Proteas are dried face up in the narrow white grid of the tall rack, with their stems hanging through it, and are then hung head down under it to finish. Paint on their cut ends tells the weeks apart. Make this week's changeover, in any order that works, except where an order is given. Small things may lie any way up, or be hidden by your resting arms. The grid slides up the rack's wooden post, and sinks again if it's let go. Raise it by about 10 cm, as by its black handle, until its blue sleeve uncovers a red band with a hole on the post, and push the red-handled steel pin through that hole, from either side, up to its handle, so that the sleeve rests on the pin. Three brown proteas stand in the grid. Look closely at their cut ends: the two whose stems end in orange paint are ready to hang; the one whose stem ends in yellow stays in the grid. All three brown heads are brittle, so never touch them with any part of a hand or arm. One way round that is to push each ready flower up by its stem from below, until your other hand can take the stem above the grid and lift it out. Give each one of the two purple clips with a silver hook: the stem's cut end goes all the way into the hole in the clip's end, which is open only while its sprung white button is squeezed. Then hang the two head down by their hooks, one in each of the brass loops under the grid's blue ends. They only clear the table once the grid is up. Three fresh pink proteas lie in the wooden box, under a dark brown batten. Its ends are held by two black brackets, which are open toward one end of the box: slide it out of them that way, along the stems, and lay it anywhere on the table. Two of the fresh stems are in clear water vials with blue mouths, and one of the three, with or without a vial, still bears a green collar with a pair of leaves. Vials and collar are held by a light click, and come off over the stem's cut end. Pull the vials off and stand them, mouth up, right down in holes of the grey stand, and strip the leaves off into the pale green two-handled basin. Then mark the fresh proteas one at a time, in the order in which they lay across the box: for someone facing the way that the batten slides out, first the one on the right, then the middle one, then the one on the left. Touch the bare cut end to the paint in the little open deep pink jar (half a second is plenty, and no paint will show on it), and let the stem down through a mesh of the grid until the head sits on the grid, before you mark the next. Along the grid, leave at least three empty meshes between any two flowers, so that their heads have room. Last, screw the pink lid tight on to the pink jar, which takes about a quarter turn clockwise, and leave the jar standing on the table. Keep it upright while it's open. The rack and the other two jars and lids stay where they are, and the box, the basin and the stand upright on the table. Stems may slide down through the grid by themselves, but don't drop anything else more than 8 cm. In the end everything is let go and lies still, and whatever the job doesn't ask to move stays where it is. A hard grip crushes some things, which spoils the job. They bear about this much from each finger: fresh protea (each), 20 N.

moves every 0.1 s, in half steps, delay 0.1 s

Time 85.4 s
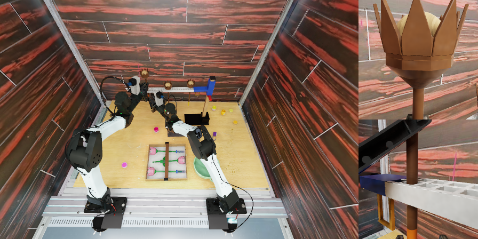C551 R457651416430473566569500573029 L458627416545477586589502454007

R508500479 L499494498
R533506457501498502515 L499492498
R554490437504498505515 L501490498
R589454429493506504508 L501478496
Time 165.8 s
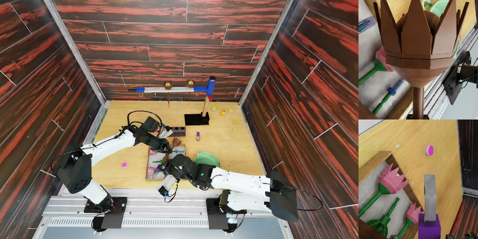C551 R483679311424559528448420529039 L495680335573568489560429463007

R479496506504500507500
R479494506504500507500
R479496506502500506500
R483494507
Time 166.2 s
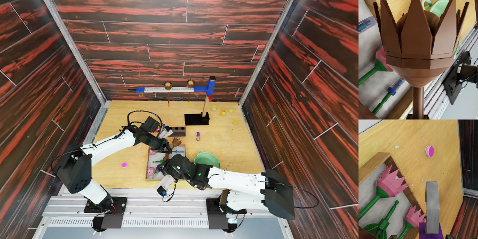C551 R481681311424559528448419528039 L495680335573568489560429463007

R487490506502500506500
R491490505502500506500
R493492504502500506500
R493492504
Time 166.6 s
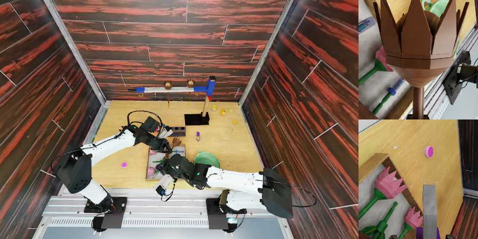C551 R480680312424558528448419528039 L495680335573568489560429463007

R493492504
R495494504
R495494504
R495494504
R495494504
R495494504
R495496504
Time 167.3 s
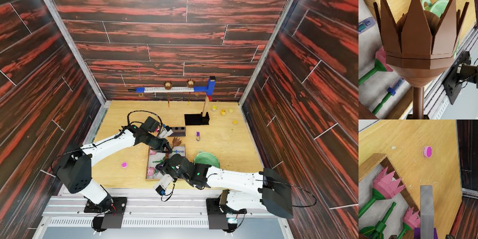C551 R480680312423557528449418528039 L495680335573568489560429463007

R496498501
hold
hold
hold
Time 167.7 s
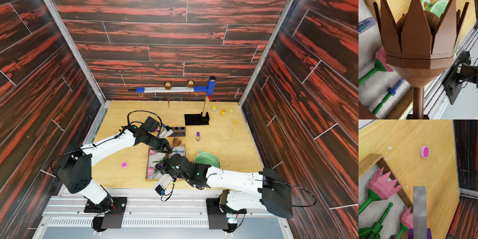C551 R479679312422556528450418528039 L495680335573568489560429463007

hold
R502502499500500500460
R502502499500498500460
R502502499500498500482
R499502498500498500483
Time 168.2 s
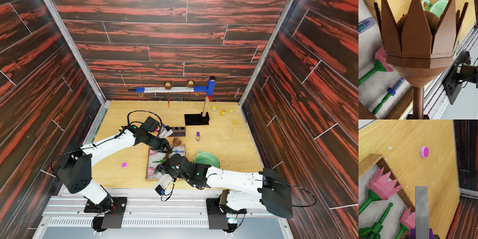C551 R480679312423557528450418528017 L495680335573568489560429463007

R499502498500498500483
R499502498500498500483
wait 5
L500502500500500500523
L500502500500500500523
L500502500500500500518
hold
L494500500
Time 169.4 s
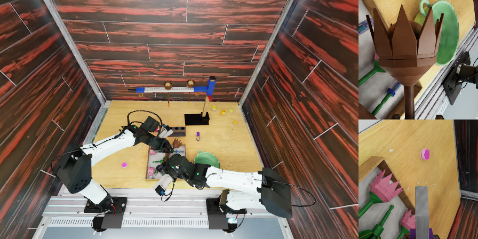C551 R479680312422557527450418528017 L496679335573567489560429462029

L489496504
L468478506
L447458506
L433448512502498501500
L428444510508500498500
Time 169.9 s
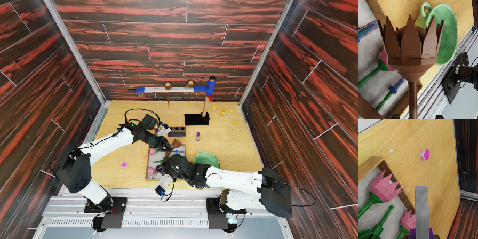C551 R479680312422557527450418527017 L491675338574567491560429464029

R499494511499504504490 L441458505511500496500
R496490520497508509490 L455474503511502496500
R485474548491518524490 L462484512515500495500
R475462570484524538490 L460486519520498492500
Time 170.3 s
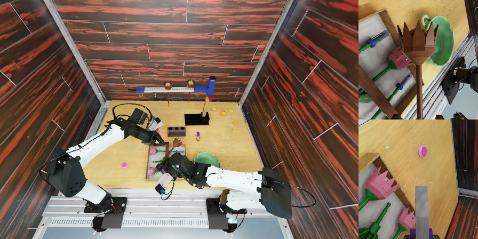C551 R479678315421554530454416529017 L483669342576565497559429461029

R465446590478530551490 L438478544536490487500
R455430599474532560490 L421468564549486483500
R449410601475532568490 L407458579560484484500
R443386607475534575490 L403450586567484486500
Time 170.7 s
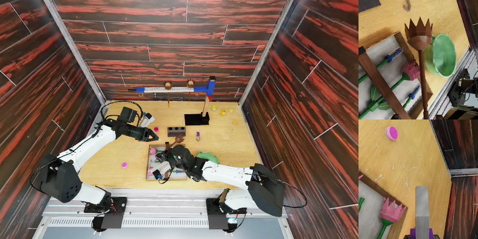C551 R476675331418541540479413545017 L471665351579559516559433455029

R442368610478536578490 L402446582570484491500
R444364611476536580490 L399444579572486495500
R451372613476538578490 L395442574573486499500
R458382617475540577490 L392438571574486502500
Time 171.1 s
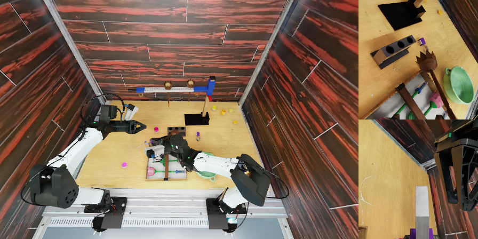C551 R467660347417518552517418555017 L454657365578545544563447443029

R463394620475542577490 L392438564574484509500
R466400621473542577490 L391432561576484515500
R470414620473542575490 L395432553573482520500
R475426616474542573490 L399432547570482523500
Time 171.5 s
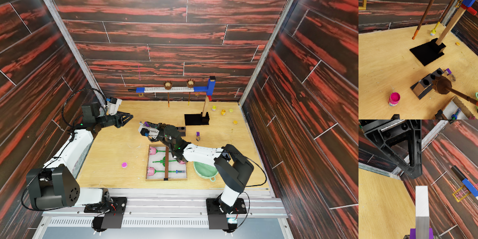C551 R460648365426499567552436557017 L435648376569530565572469438029

R481444602476538566490 L415442536561484521500
R488462590478534559490 L429450528553486522500
R494476569483528547490 L450468520539490517500
R498482555487522540490 L463482516527492515500
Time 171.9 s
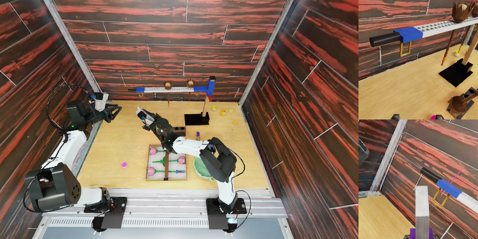C551 R455643379439489579575458552017 L422638381561517577579492439029

R495488554486522538490 L478496509517496509500
R492490561487522540490 L485508507509498508500
R483506581484528549490 L491514505504498505500
R479526596480534556490 L493518504
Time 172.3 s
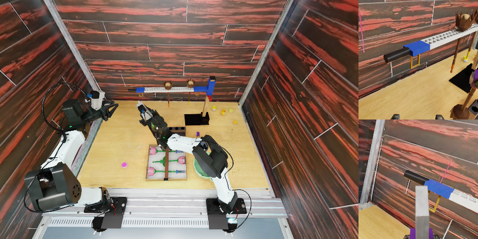C551 R453642388449484585585474546017 L421636382560513579579499439029

R481546594480530550490 L493518504
R488558583483526541490 L493518504
R496556562487516527490 L493518504
R499548551491510517490 L493518504
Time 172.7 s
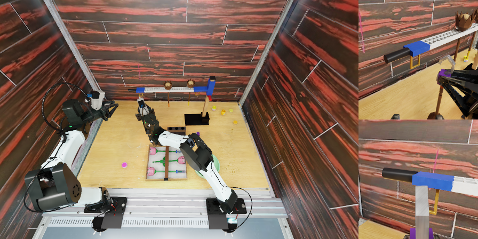C551 R449651401464483592593494536017 L421636382560513579579499439029

R498536534495506512490 L492518502
R496526526497504509490 L492516502
R495518516498502507490 L492516502
R494510508498502507490 L492516502
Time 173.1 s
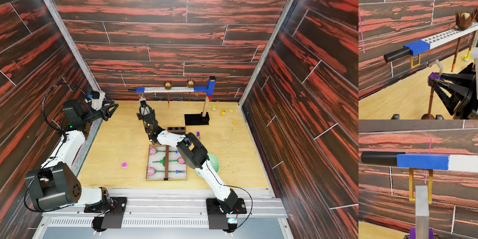C551 R449656405466483593594498534017 L421636382560513579579500439029

R497504505 L492516502
R497502505 L492516502
R497504505 L494512502
R495504506 L494506502
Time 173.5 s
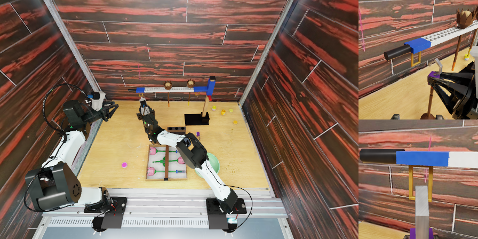C551 R449656405467483593594498534017 L420638382560514579580499439029

R495504506 L496502501
R495504506 L497502503
R497506505
R497508505
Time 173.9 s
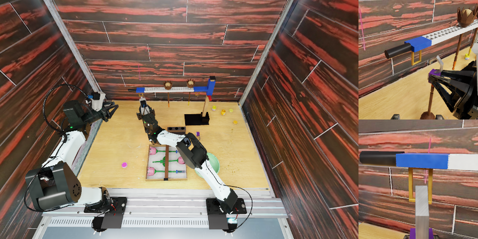C551 R449655405467483593594499533017 L420638382560514579580500439029

R497508503
R497506503
R497506503
R497506503
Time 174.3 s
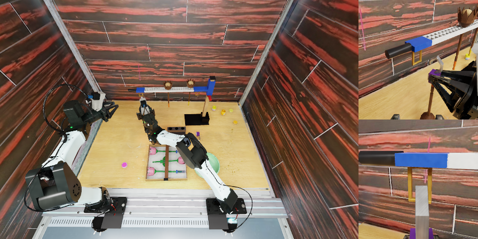C551 R449655405467483593594499533017 L420638383560514579580500440029

R497506503
R497506503
R497506503
R498506501
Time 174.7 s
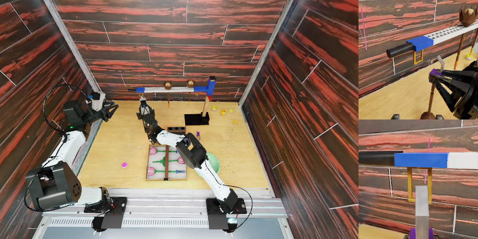C551 R448656406468482593594500533017 L420638383559514579580500440029

R498504501
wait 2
R496506516498498499490
R493512531495498497490
R490514543495498497490
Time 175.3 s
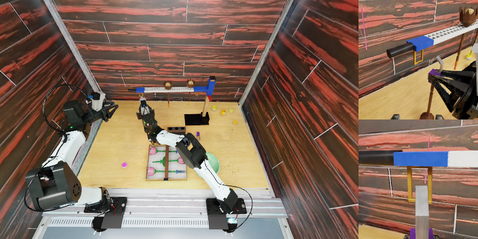C551 R448655407468482593595502533017 L420638383559514579580500440029

R489516547492498494490
R486518538494496494490
R484516530494496494490
R482518524494494494490
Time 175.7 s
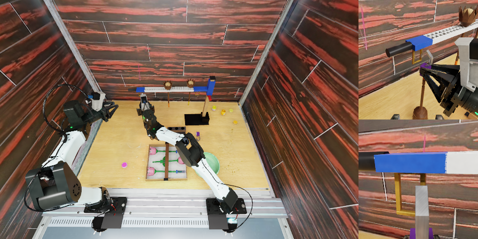C551 R447656414470483594595502531017 L420638383559514579580500440029

R487520525496496495490
R492526521496496493490
R496532520496496493490
R498544513496498493490
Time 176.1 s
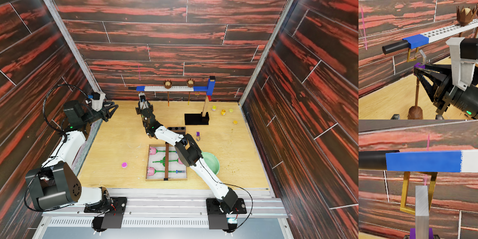C551 R445657417469484594595502532017 L420638383559514579580500440029

R497544503496498495490
R493544498496498495490
R492550494496498493490
R492556494496498493490
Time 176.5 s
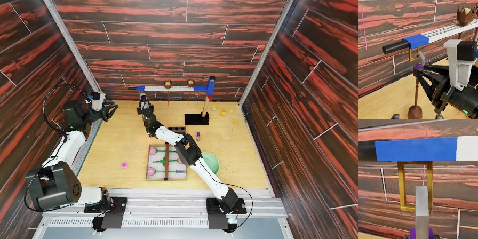C551 R446658417469482593595503532017 L420638383559514579580500440029

R492556494493498492490
R493556498493498490490
R494556500492498488490
R494544500493498490490
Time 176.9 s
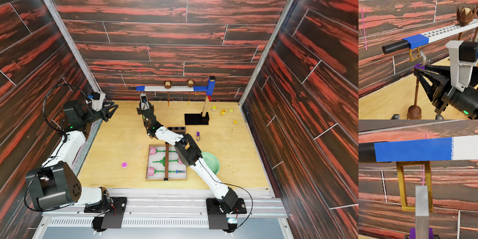C551 R446657417469481593595504532017 L420638383559514579580500440029

R491534499493498490490
R491534499493498490490
R491534499493498490490
R494534500493498490490
R491534499493498490490
R494534500493498490490
R494534500493498490490
R494534500493498490490
R494534500493498490490
R494534500493498490490
R494534500493500492490
R496532499493500492490
R498530501493500492490
